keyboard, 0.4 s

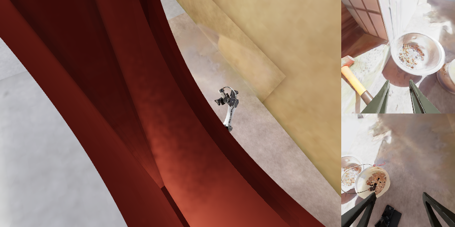R 470 1522 897, -42 69 58, 82 1 58, 93. L 103 1628 519, -65 62 44, 55 -1 83, 41. Camera 1904, 0 90 43, 100 0 0

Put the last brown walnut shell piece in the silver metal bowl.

L> a1
